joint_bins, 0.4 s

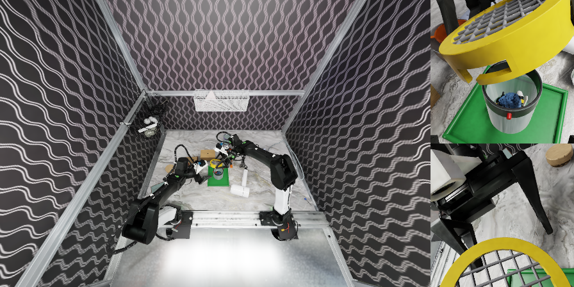R joints 33 113 88 -41 -64 -32, 282 58 175, -33 85 -41, 87 11 -47, 79. L joints -13 65 26 1 45 30, 254 122 129, 38 -81 -45, -91 -41 -2, 92. Camera -126 58 887, 63 1 -78, 1 -100 -1

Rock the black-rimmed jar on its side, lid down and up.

128 126 125 124 137 73 188 154 221 134 183 194 168 255
